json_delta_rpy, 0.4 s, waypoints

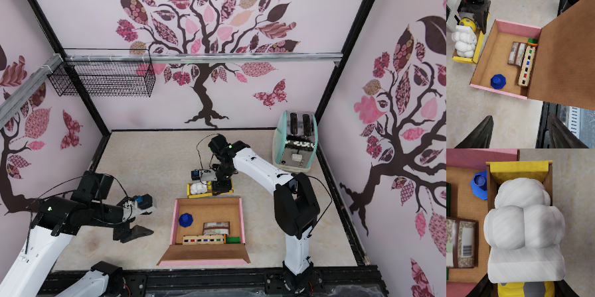R 310 -35 124, 1 35 -94, 99 10 5, 53. L 128 159 238, 16 -66 -74, -97 -23 0, 60. Camera -143 -54 879, 65 -2 -76, -3 -100 0

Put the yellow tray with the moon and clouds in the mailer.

{"right": {"position": {"x": -40.0, "y": -14.7, "z": 14.7}, "rotation": {"roll": 2.9, "pitch": -7.5, "yaw": -5.2}, "grip": 0.50}, "left": {"position": {"x": -0.1, "y": -0.1, "z": 0.0}, "grip": 0.66}}
